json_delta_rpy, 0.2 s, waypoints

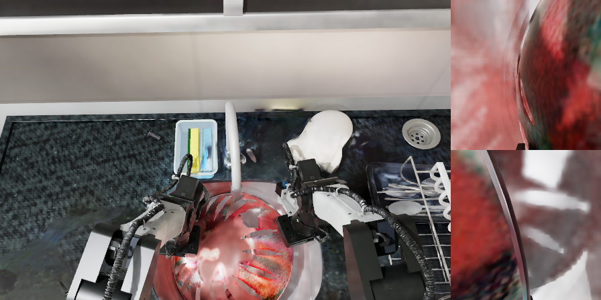R 371 -133 -53, -6 19 -98, 31 -93 -20, 0. L 357 141 -66, 1 12 -99, -8 -99 -12, 3. Camera 77 19 912, 49 0 -87, -2 -100 -1

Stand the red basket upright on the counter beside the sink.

{"right": {"position": {"x": -16.9, "y": 30.8, "z": 13.6}, "rotation": {"roll": 8.7, "pitch": 5.2, "yaw": 0.4}}, "left": {"position": {"x": 10.7, "y": -5.9, "z": 31.3}, "rotation": {"roll": -2.5, "pitch": -1.9, "yaw": -0.6}, "grip": 0.04}}
